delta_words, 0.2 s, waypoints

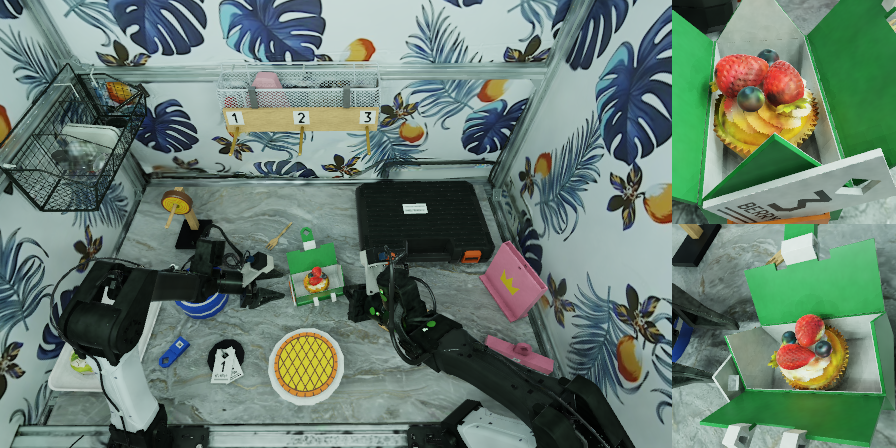R 26 745 409, -60 50 63, 80 47 38, 0. L -147 835 473, 90 40 15, 16 0 -99, 56. Camera 898, 0 78 63, 100 0 0

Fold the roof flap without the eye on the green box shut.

R right 1 down 2 away 6 tipaway 15 ccw 4 tipright 6 L left 5 up 4 away 4 tipaway 1 open 1
